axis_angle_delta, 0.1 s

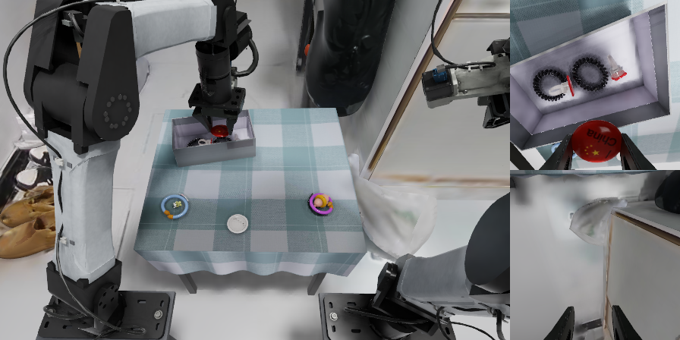R 228 -351 269, 29 -15 -94, 95 -3 30, 36. L 362 64 94, -4 1 -100, -16 -99 -1, 44. Camera -107 -19 571, 60 1 -80, 1 -100 0

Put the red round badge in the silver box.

right position: 0.0 0.0 0.0; gripper: 3.6
left position: 2.6 0.4 -1.8; rotation: -0.24 -0.62 -0.75 2.1; gripper: 3.9
